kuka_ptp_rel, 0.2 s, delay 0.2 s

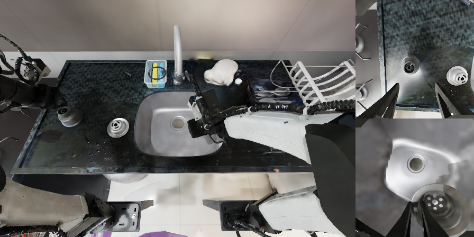R joints 26 98 44 -12 -6 8, 304 -62 5, 32 27 -91, 36 -92 -15, 19. L joints 35 100 83 -55 10 33, 336 428 143, 34 3 -94, 2 -100 -2, 71. Camera 56 10 559, 46 -1 -89, -1 -100 1

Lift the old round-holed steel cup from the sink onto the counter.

R: PTP_REL {A1 -4.75, A2 -10.26, A3 -4.34, A4 -4.07, A5 0.44, A6 2.04}
R: GRIP(15.0)
L: PTP_REL {A1 0.02, A2 0.76, A3 -0.93, A4 0.89, A5 -0.05, A6 0.29}
L: GRIP(70.1)
